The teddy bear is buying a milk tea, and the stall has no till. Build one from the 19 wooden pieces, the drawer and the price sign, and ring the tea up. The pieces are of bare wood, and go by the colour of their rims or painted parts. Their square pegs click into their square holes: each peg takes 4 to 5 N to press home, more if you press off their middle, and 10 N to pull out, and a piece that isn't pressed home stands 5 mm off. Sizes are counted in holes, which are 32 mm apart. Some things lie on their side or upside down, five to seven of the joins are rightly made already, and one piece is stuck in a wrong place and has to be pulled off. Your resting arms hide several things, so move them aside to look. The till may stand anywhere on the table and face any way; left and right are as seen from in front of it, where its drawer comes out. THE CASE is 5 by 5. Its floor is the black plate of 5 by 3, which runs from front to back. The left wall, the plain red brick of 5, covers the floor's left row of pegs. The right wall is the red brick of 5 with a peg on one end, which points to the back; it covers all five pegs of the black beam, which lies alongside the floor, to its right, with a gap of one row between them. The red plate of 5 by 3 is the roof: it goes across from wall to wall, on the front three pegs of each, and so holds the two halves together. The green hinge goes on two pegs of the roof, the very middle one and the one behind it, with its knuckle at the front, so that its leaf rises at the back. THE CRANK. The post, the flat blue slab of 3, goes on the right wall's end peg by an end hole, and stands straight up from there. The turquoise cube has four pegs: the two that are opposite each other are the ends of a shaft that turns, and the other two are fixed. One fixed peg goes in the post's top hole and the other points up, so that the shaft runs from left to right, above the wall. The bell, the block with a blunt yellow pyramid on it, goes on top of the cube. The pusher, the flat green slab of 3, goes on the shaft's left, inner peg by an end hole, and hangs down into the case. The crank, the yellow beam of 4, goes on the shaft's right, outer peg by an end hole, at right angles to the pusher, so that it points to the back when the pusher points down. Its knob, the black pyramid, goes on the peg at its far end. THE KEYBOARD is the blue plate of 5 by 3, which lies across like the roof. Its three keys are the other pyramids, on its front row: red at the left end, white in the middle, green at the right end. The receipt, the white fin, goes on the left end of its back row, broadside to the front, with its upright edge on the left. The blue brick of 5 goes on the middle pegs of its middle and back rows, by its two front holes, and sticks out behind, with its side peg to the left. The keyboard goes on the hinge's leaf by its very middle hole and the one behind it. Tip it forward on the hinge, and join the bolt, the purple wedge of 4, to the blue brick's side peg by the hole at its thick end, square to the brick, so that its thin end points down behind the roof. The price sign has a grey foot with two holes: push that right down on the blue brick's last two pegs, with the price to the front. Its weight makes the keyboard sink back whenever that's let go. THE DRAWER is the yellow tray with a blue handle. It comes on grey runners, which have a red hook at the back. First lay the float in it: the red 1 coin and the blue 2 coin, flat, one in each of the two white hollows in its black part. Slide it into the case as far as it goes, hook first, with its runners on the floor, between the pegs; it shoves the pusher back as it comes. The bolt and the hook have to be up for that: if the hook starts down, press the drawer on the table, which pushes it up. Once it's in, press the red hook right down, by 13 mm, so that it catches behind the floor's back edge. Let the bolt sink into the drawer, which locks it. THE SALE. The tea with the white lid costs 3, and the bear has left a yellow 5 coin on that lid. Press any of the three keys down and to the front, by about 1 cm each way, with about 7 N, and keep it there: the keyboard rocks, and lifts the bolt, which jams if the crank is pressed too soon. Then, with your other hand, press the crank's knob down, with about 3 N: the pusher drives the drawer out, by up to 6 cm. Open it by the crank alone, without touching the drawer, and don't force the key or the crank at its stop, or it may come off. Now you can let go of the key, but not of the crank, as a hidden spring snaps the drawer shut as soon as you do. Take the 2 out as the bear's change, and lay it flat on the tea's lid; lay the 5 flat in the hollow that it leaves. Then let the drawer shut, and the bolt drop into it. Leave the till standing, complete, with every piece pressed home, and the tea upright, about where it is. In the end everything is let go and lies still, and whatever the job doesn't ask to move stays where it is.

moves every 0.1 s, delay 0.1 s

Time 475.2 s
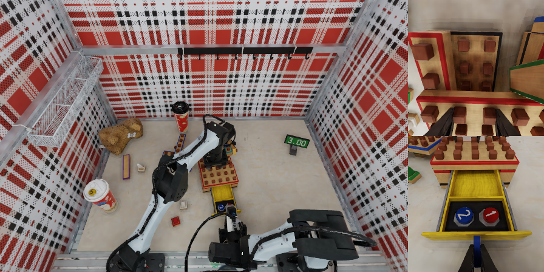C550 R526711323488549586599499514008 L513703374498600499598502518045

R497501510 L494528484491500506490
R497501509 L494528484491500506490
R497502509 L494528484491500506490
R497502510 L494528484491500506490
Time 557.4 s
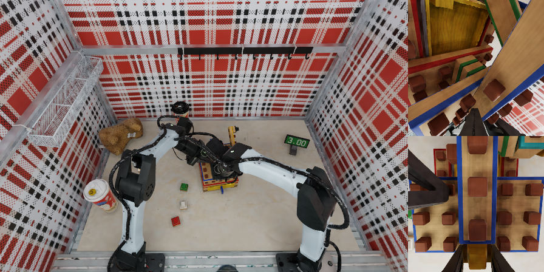C550 R520689360494594533598500518031 L510687374577562486561433542000

R497486504504500503490 L482555488490499519500
R496482506505500504490 L482555488490499520500
R495478507506500505490 L482555488490499520500
R494475508506501505490 L482555488490499520500
R493471509507501506490 L482555488490499520500
R493467510508501507490 L482555488490499520500
R492463511509500508490 L482555488490499520500
R491460511510501508490 L482555488490499520500
R491458512511501509490 L482555488490499520500
R491456513511501509490 L482555488490499520500
R490453513512501510490 L482555488490499520500
R490450514513501510490 L482555487490499520500
R490449514513501511490 L482555488490499520500
R490449514513501511490 L482555488490499520500
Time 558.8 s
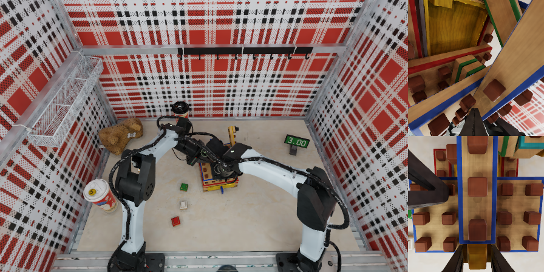C550 R520689360494594533598500518031 L510687374578560486560432542000

R490449514513501511490 L482555488490499520500
R489449514513501511490 L482555488490499520500
R490449514513501511490 L482555488490499520500
R490450514513501511490 L482555488490499520500
R490453514513501510490 L482555488490499520500
R490467514511501508490 L482555488490499521500
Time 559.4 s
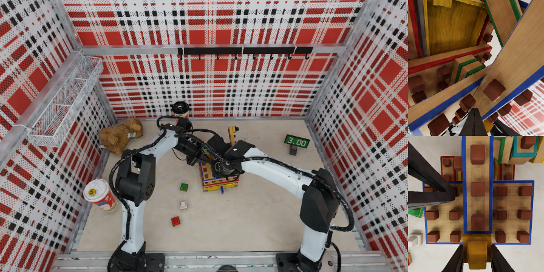C550 R520683360491593536598503517031 L510687374579560485560432542000

R491478514509501506490 L481555488490498521500
R495486508506500504490 L481555488490498521500
R497488507505500503490 L481555487490499521500
R497488507505500503490 L481555488490499521500
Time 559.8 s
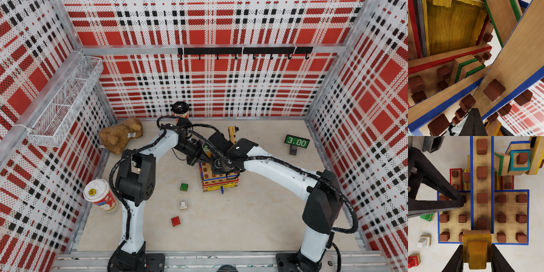C550 R518679362488591540598505517031 L510687374579560485560432542000

R497488507505500503490 L481555488490498521500
R497488507505500503490 L481555488490498521500
R497488507505500503490 L481555488490498521500
R497488507505500503490 L481555488490499521500
R497489507505501503490 L481555488490499521500
R497491506504500502490 L486541491493499516500
L491527494495499511500
R504506495497500497490 L495514497498500505500
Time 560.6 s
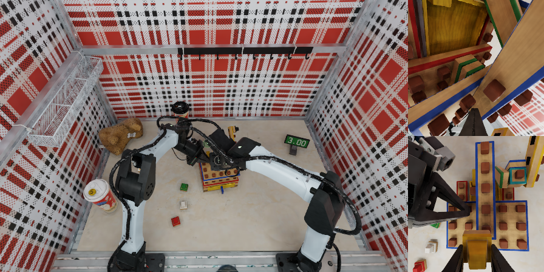C550 R516674365484587546598509517031 L510687374579560485560432542000

R505509493496500497490 L500500500500500500500
R505509492496499497490
R505509492496499497490 L499502500
R505509492495499496490 L499502500
